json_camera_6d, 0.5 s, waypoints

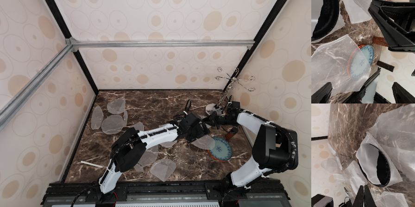R 309 111 811, -72 11 69, 52 74 42, 0. L 268 184 725, 74 32 59, 65 -56 -52, 96. Camera 795, 1 -64 -77
{"right": {"position": [0.309, 0.111, 0.811], "rotation": [0.466, -0.658, 0.592, 0.521, 0.744, 0.417], "gripper": 0.000}, "left": {"position": [0.268, 0.184, 0.725], "rotation": [-0.164, -0.767, 0.620, 0.648, -0.558, -0.518], "gripper": 0.096}}

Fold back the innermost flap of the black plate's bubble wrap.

{"right": {"position": [0.271, 0.124, 0.835], "rotation": [0.486, -0.658, 0.576, 0.513, 0.748, 0.421], "gripper": 0.000}, "left": {"position": [0.105, 0.156, 0.671], "rotation": [-0.103, -0.966, 0.236, 0.769, -0.228, -0.598], "gripper": 0.096}}
